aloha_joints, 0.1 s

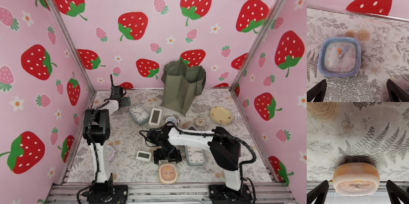R joints 61 113 83 -68 -10 57, 135 -1 58, -22 -5 -98, 7 -100 3, 95. L joints -3 125 89 -14 -10 -10, 558 309 70, 65 14 -75, 20 -98 -1, 95. Camera -135 56 886, 65 2 -76, 0 -100 -2
[-0.052, 2.177, 1.553, -0.245, -0.179, -0.180, 1.00, 1.071, 1.980, 1.444, -1.181, -0.167, 0.989, 1.00]

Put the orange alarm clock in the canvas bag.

[0.013, 2.074, 1.437, -0.187, -0.120, -0.109, 1.00, 1.074, 1.991, 1.371, -1.073, -0.171, 1.008, 1.00]
